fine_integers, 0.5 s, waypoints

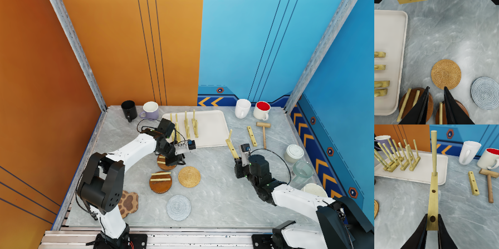R 326 -186 87, 83 22 -52, 26 -97 1, 18. L 314 70 103, 6 -56 -83, -99 -11 1, 28. Camera -129 51 874, 65 0 -76, 0 -100 0
32574,-18630,8717,-26120,-3536,-14755,1764,31410,6963,10329,19966,-17764,6073,2832

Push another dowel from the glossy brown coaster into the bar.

32580,-18636,8762,-26120,-3536,-14755,0,27057,15088,8360,22097,-20783,1764,2830
